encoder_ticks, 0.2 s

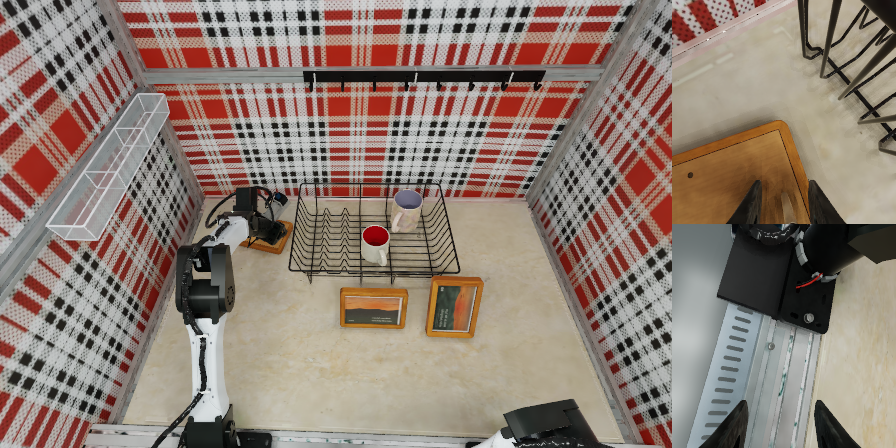R joints 104 102 62 -15 24 -13, -41 126 77, 26 59 -77, 87 20 45, 47. L joints 3 138 107 -26 23 29, 585 266 42, 53 -36 -77, -56 -83 0, 34. Camera -91 42 887, 64 4 -77, 4 -100 -2
3235,3213,2748,1873,2317,1898,47,2077,3614,3264,1756,2305,2378,34

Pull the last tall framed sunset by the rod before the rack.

3234,3215,2753,1877,2315,1898,5,2077,3614,3264,1756,2305,2378,0
